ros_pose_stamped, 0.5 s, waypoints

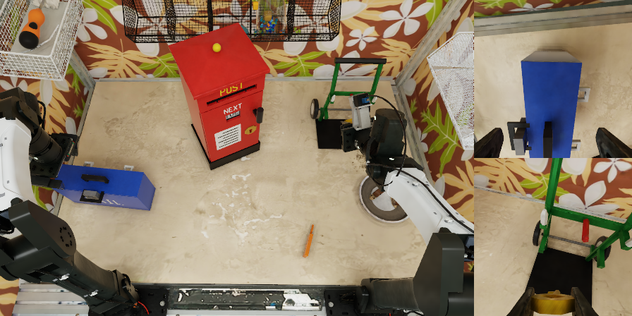R 450 -288 164, 84 10 -54, 19 -97 12, 35. L 303 460 179, 1 9 -100, 99 -10 0, 92. Camera -5 10 855, 45 2 -89, 1 -100 -2
right_pose: {position: {x: 0.4504, y: -0.2883, z: 0.1640}, orientation: {x: 0.870, y: 0.113, z: 0.480, w: 0.004}}
right_gripper: {position: 0.0346}
left_pose: {position: {x: 0.3033, y: 0.4603, z: 0.1794}, orientation: {x: -0.742, y: -0.669, z: -0.033, w: 0.029}}
left_gripper: {position: 0.0920}

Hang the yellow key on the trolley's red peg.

right_pose: {position: {x: 0.4913, y: -0.3178, z: 0.1513}, orientation: {x: 0.914, y: -0.016, z: 0.405, w: 0.007}}
right_gripper: {position: 0.0296}
left_pose: {position: {x: 0.3033, y: 0.4603, z: 0.1795}, orientation: {x: -0.742, y: -0.669, z: -0.034, w: 0.029}}
left_gripper: {position: 0.0922}
